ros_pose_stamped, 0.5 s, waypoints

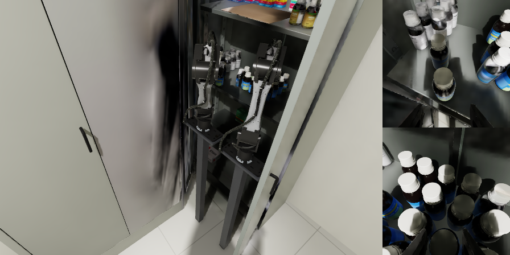R 465 115 116, 76 39 -52, 46 -89 0, 41. L 285 325 123, 77 34 -54, 40 -92 0, 55. Camera -564 -450 696, 48 58 -66, 77 -64 0
right_pose: {position: {x: 0.4655, y: 0.1145, z: 0.1157}, orientation: {x: -0.845, y: -0.209, z: -0.478, w: 0.115}}
right_gripper: {position: 0.0410}
left_pose: {position: {x: 0.2850, y: 0.3253, z: 0.1229}, orientation: {x: -0.858, y: -0.181, z: -0.471, w: 0.097}}
left_gripper: {position: 0.0552}

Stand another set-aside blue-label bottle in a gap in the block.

right_pose: {position: {x: 0.4481, y: 0.0979, z: 0.1617}, orientation: {x: -0.850, y: -0.199, z: -0.475, w: 0.109}}
right_gripper: {position: 0.0564}
left_pose: {position: {x: 0.2854, y: 0.3270, z: 0.1240}, orientation: {x: -0.852, y: -0.179, z: -0.481, w: 0.100}}
left_gripper: {position: 0.0562}
